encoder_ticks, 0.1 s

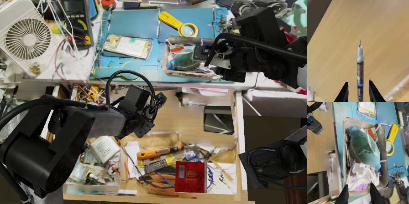R joints 14 66 38 -24 -10 -51, 291 -206 105, 55 32 -77, 81 -44 40, 31. L joints -46 124 54 0 0 23, 272 29 -105, 24 -25 -94, -92 -38 -13, 30. Camera -3 5 700, 37 -3 -93, -30 -95 -9
2204,2803,2484,1778,1933,1469,31,1524,3461,2662,2045,2052,2309,30

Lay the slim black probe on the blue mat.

2204,2803,2484,1778,1933,1469,30,1524,3469,2658,2043,2051,2305,29
